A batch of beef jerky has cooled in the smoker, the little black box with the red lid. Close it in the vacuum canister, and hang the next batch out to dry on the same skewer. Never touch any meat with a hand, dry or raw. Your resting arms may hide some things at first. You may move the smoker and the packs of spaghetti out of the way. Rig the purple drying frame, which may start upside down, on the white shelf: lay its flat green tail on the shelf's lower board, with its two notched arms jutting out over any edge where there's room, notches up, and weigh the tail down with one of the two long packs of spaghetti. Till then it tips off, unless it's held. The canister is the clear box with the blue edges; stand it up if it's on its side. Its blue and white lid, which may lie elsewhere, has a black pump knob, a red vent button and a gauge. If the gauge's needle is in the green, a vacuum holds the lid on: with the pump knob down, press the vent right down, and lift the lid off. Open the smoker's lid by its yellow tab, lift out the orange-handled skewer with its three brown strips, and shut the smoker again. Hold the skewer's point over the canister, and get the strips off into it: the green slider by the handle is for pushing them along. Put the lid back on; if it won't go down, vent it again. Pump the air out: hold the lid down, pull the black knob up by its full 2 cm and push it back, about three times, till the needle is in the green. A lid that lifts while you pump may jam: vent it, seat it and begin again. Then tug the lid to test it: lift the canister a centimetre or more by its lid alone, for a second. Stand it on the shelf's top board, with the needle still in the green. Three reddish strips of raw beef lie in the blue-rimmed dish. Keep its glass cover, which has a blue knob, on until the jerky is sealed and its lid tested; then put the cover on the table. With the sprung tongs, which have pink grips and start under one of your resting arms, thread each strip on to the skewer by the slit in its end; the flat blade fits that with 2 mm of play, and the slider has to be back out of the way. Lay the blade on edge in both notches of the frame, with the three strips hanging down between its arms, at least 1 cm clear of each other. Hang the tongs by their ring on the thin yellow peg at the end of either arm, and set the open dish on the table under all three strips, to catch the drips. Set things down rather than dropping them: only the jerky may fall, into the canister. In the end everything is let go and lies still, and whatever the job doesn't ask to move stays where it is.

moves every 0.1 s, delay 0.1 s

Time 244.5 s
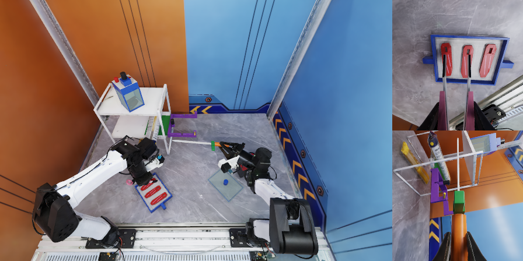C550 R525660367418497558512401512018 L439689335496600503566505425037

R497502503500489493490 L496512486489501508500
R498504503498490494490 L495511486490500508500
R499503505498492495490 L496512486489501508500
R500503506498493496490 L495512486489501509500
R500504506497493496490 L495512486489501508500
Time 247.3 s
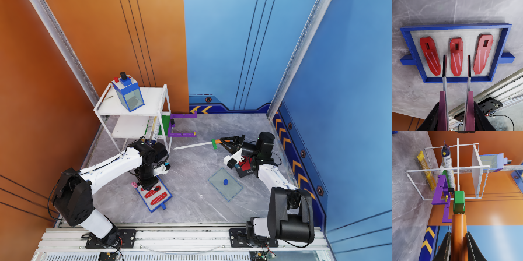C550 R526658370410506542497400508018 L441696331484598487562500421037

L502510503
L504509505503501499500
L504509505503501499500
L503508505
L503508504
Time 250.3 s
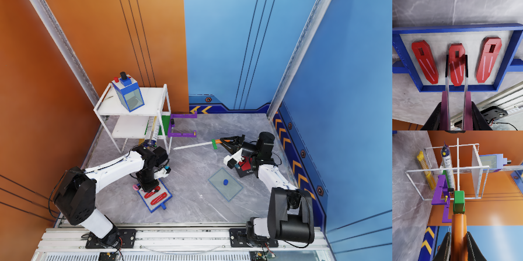C550 R526658370410506542497400508018 L441702331484598489562501421032

L498463498508501489490
L499473498505501492490
L501484499502501494490
L502489500500501496490
L503490501501501496490
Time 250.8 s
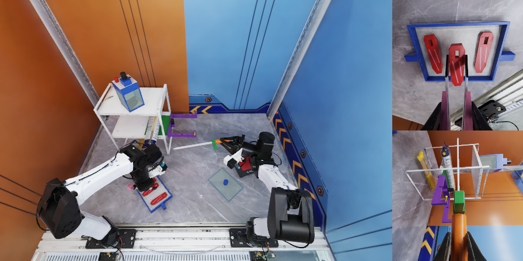C550 R526658370410506542497400508018 L439695330490599496562503421032

L503490502501501496490
L503490502501501496490
L503491502501501496490
L502493502502501497490
L501496500
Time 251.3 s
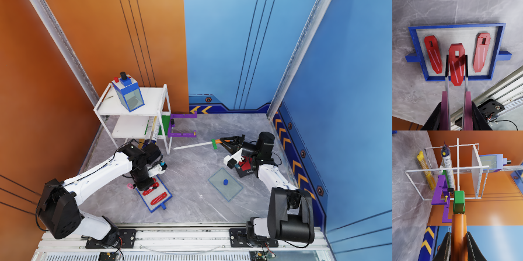C550 R526658370410506542497400508018 L440693330493600496561501421032

hold
hold
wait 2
L500494501503502499490
L499488501506504498490
L498476503512509496490
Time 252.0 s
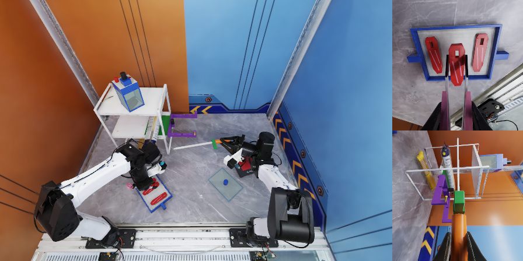C550 R526658370410506542497400508018 L440692330494600497560501420032

L497468503516513495490
L496465505519516495490
L495465507520517496490
L496468510520518496490
L498469512521518496490
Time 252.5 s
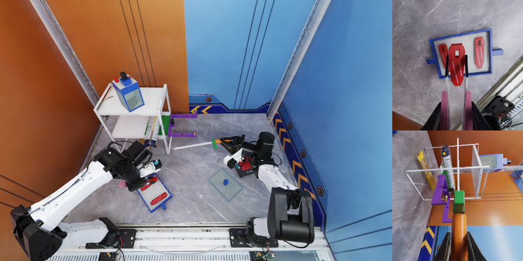C550 R526658370410506542497400508018 L438679330505598517549512413032

L500470514522518496490
L502470518523517495490
L503472521524517494490
L505473523525517494490
L508475523525518493490
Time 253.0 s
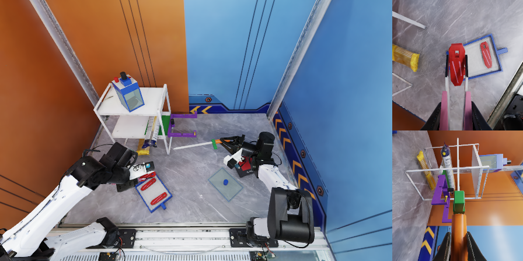C550 R526658370410506542497400508018 L436668331517591538531531410032

L510478523524519493490
L512480524524520492490
L513479525524520492490
L515479526525521491490
L517478526526522490490
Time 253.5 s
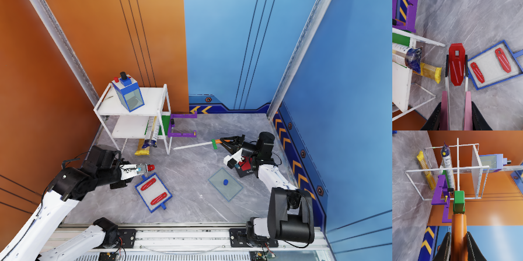C550 R526658370410506542497400508018 L435662335531579553517550415031

L518479527527522490490
L519478527528523490490
L520477527529523490490
L519476527530524490490
L519477527530524490490
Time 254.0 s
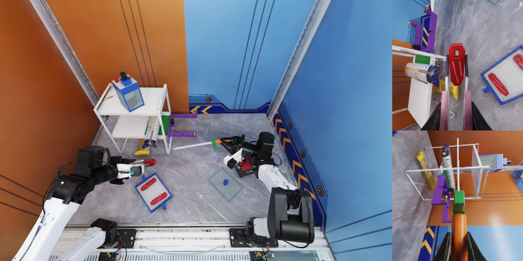C550 R526658370410506542497400508018 L436659341549562561506567426031

L519478526531524490490
L520480526531524490490
L519482525530524490490
L517482524530523490490
L516482523530522491490
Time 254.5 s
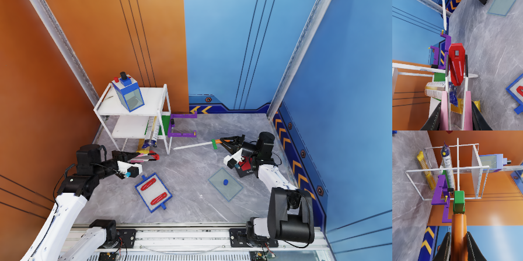C550 R526658370410506542497400508018 L439659350568541561500583444031

L516484521530521491490
L515486519529520492490
L513488517528519492490
L511488515527518493490
L510489513526516494490
